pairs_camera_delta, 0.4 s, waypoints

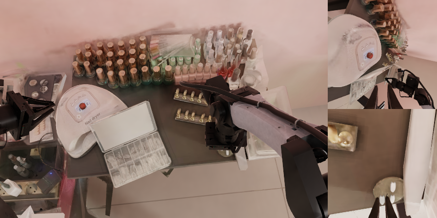R 160 103 844, 7 46 89, 100 1 -8, 7. L -277 -3 737, 64 -25 72, 39 -70 -59, 12. Camera 823, 0 -45 -89

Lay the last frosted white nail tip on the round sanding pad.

R: position x=+1 y=-2 z=+0 rotation rx=+0.2 ry=+0.0 rz=-0.3 grip=-6 | L: position x=+0 y=+0 z=+0 rotation rx=+0.1 ry=+0.0 rz=+0.0
